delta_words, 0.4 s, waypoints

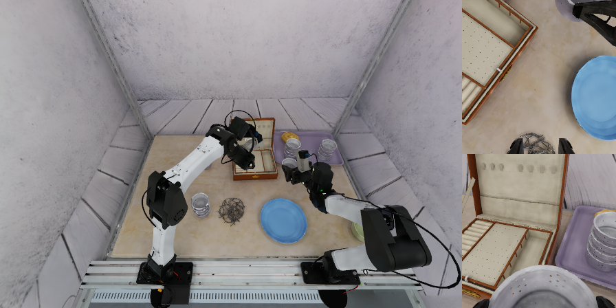R 263 687 519, -35 31 88, 93 2 36, 75. L 73 628 476, 52 84 15, 58 -22 -78, 26. Camera 851, -1 76 65, 100 1 0

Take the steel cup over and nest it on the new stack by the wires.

R left 110 near 55 tipaway 2 ccw 12 close 11 L down 4 away 4 cw 1 tipleft 2 close 1
